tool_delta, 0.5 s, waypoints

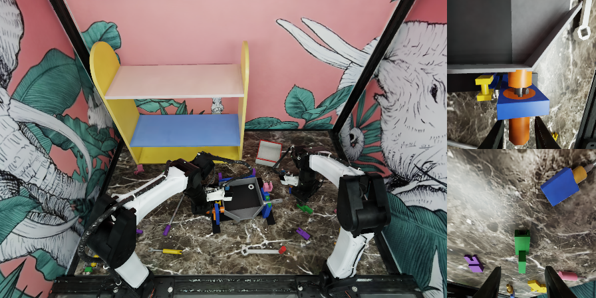R 320 819 414, 15 98 -16, 73 0 68, 45. L -59 768 347, 28 96 -10, 15 -14 -98, 31. Camera 878, 0 77 64, 100 0 0

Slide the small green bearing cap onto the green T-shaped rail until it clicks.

R500499500500501499501 L502501500505501502469
